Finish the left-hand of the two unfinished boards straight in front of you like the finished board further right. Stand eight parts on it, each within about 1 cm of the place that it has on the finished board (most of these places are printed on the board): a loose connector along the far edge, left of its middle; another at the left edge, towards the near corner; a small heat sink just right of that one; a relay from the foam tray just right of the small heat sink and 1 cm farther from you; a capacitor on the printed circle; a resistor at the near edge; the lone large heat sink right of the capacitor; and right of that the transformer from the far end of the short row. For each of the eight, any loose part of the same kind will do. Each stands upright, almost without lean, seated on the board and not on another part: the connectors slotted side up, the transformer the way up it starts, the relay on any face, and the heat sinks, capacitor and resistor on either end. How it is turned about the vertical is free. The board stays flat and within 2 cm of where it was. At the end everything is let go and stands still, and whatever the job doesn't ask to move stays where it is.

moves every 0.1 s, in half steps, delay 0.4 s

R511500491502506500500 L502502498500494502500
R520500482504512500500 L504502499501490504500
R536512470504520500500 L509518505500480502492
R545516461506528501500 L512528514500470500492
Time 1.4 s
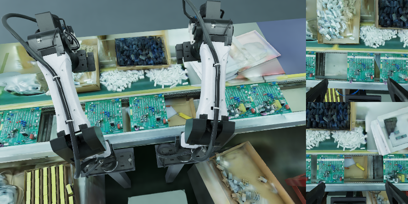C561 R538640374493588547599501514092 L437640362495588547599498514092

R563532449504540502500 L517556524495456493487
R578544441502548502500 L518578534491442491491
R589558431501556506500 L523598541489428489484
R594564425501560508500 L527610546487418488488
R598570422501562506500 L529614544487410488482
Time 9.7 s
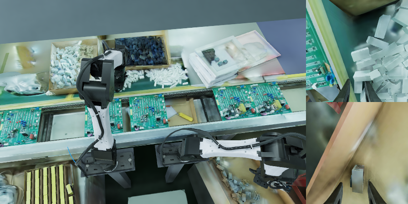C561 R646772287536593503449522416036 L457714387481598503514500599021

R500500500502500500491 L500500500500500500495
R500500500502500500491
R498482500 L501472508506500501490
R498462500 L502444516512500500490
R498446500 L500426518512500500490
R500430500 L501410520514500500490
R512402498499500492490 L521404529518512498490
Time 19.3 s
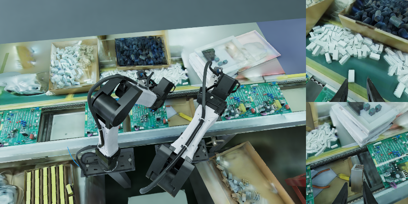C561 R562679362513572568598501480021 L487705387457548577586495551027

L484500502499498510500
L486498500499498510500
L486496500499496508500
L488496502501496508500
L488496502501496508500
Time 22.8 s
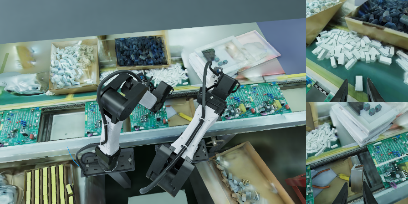C561 R562679362513572568598501480021 L482709388450540576584502554027

L504516499499502496500
L504520499497504496500
L504518499497504496500
L504516497495502495500
L503514494494502497500
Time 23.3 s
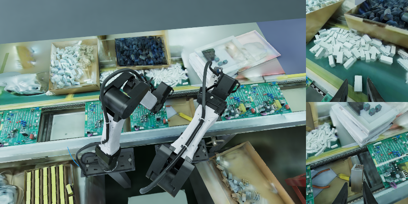C561 R562679362513572568598501480021 L482711388449540576584501555027

L502512496
L504510499
L504510499
L504510499
L504510499499502494500
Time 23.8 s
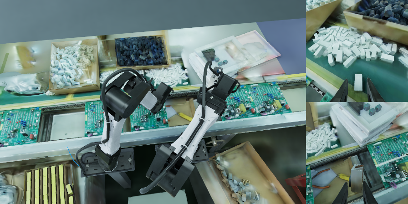C561 R562679362513572568598501480021 L482712388449541576584502555027

L504508499
L502506498
L500504498
L500504498
L500504498
hold
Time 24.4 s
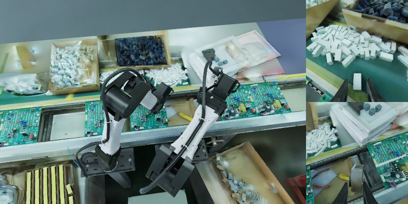C561 R562679362513572568598501480021 L483713388450542576584502554027

L500504498
L500504498
L500504498
hold
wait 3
L498500498500500500479
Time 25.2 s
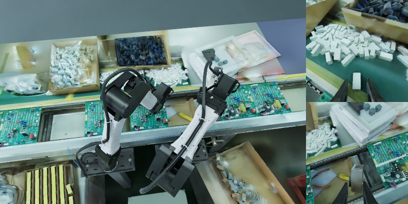C561 R562679362513572568598501480021 L483713388451542576584501554027

L498500500500500500479
L500500500500500500491
L500500500500500500495
L500500500500500500495
L500500500500500502495
L505476507504500499490
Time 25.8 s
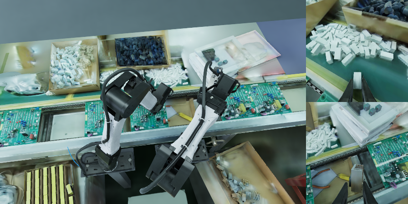C561 R562679362513572568598501480021 L483713388451542576584500554012

L510452515507500495490
L510436513507500495490
L512420518509500493490
L503416504505500489490
L490422487498502488490
L472440462478506481490
L459460440459512477490
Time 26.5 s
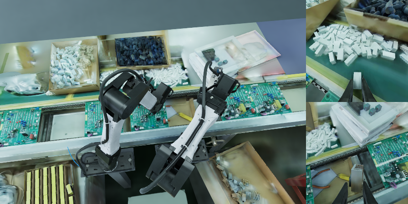C561 R562679362513572568598501480021 L482710387450543575584503554012

L451480423443516469490
L454488418438520462490
L463484423437526458490
L471476428439530456490
L473478426437532458490
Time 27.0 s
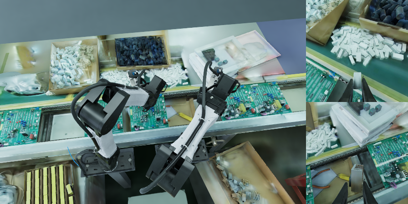C561 R562679362513572568598501480021 L474701379453559566585509552012

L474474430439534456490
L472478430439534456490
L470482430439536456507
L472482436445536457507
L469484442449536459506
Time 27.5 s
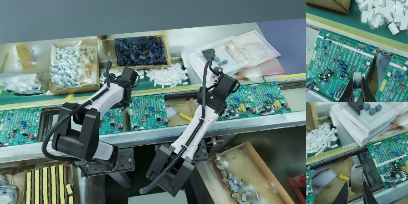C561 R562679362513572568598501480021 L458701358471592528589515543006

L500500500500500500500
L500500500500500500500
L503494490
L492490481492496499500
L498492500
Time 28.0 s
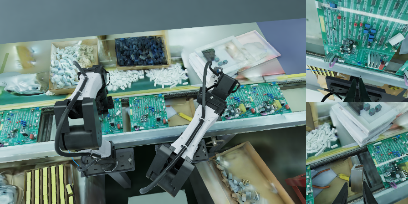C561 R562679362513572568598501480021 L448700341494599485595510529003

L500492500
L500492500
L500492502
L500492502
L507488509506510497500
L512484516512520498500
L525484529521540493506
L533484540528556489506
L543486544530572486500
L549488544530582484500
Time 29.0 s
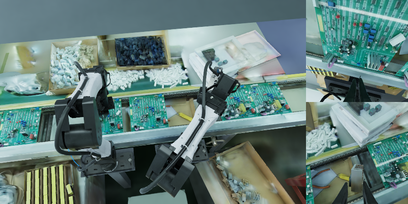C561 R562679362513572568598501480021 L448701340494599484595511530003

L553488545530586484514
L555488543528588483514
L548494532524580487507
L543500526522572489500
L534516514513548492500
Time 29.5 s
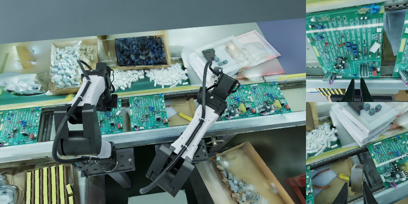C561 R562679362513572568598501480021 L453700349497600504600504498011

L528532505505530493500
L518538500501518494500
L513540496499512494500
L512528498499510494500
L512516498501508494500
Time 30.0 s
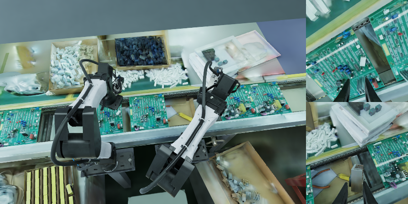C561 R562679362513572568598501480021 L459702355506598516592501461021

L512506500501508494500
L512500500503508494500
L510496501503506494500
L510496501503506494500
L510496501502506496500
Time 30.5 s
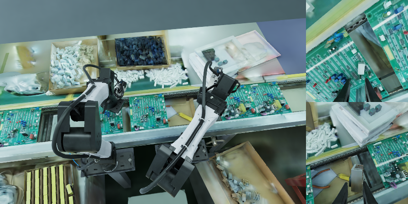C561 R562679362513572568598501480021 L460710355508599515590499457021

L510494501502504496500
L508494503502504496500
L508494503502504496500
L510494503502504496500
L510494503502504496500
L508494503502504496500
L510494503502504496500
L510494503502504496500
L508494503502504496500
L508494503502504496500
L510494503502504496500
L510494503502504496500
L510494503502504496500
L508494503502504496500
L508494503502504496500
L508494503502504496500
L508494503502504496500
L508494503502504496500
L506494503
L504496502
L504496502
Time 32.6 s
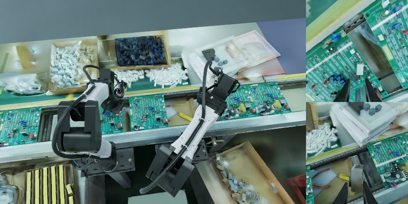C561 R562679362513572568598501480021 L460710355509599515590499456021

L502496502
L502496502
L504500502
L507506505
L508508503
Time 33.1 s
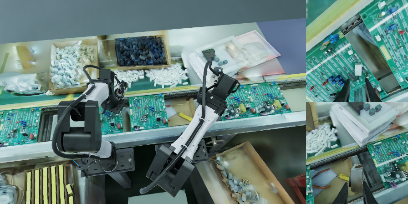C561 R562679362513572568598501480021 L461710355510598515589497455021

L506514499
L504518497
L504522499
L504522497498498502500
L505522495
L503522494
L501524494
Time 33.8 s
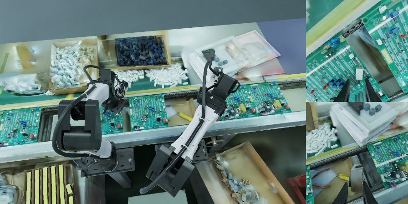C561 R562679362513572568598501480021 L461711356511598517589498454021

L499522494
L497518494496500500500
L499512496
L500508496
L500506496
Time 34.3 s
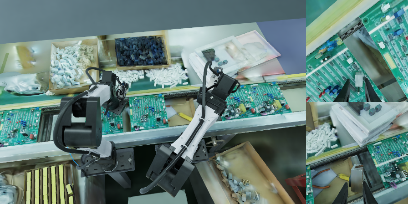C561 R562679362513572568598501480021 L462715356511598517589498454021

L500506496
L500506496
L500506496
L500506496
L500506496
L500504496
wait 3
